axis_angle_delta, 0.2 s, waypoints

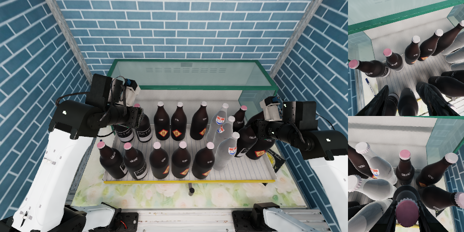R 291 -284 328, 72 5 -69, 8 -100 1, 33. L 300 198 383, 66 -24 -72, -34 -94 0, 60. Camera -61 61 798, 65 -2 -76, -1 -100 1

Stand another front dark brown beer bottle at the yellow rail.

right position: -1.4 0.6 1.6; rotation: 0.13 -0.92 0.37 4.3; gripper: 0.0
left position: 0.0 0.0 0.0; rotation: 0.59 -0.80 -0.02 0.1; gripper: 6.0
